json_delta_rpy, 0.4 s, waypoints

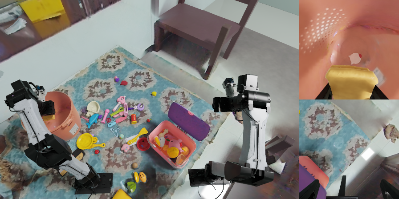R 273 -358 310, 45 -1 -89, 0 -100 1, 95. L 300 526 249, 25 18 -95, 24 -96 -12, 54. Camera -113 4 979, 54 -1 -84, -3 -100 -1

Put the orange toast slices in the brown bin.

{"right": {"position": {"x": 0.0, "y": 0.0, "z": 0.1}}, "left": {"position": {"x": 1.1, "y": 0.6, "z": 4.5}, "rotation": {"roll": 0.7, "pitch": -0.8, "yaw": -0.1}, "grip": 0.14}}
